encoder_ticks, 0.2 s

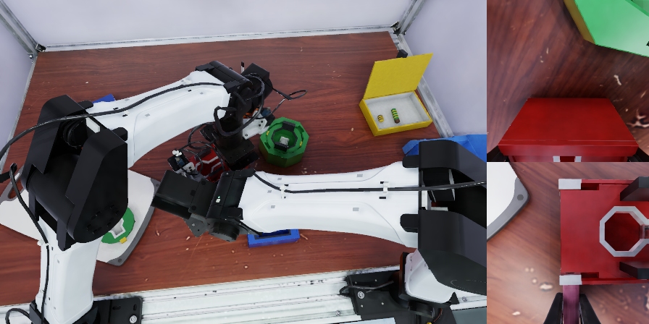R joints 67 109 72 -31 17 33, 203 75 43, 39 22 -89, 52 -85 2, 13. L joints -43 127 102 -64 -2 15, 317 13 34, 4 2 -100, -85 -52 -5, 84. Camera 10 11 617, 44 -5 -90, -9 -100 0
2814,3290,2862,1698,2240,2421,13,1554,3489,3211,1315,2025,2214,84

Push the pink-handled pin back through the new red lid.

2825,3276,2839,1684,2220,2429,0,1542,3490,3209,1309,2050,2201,80
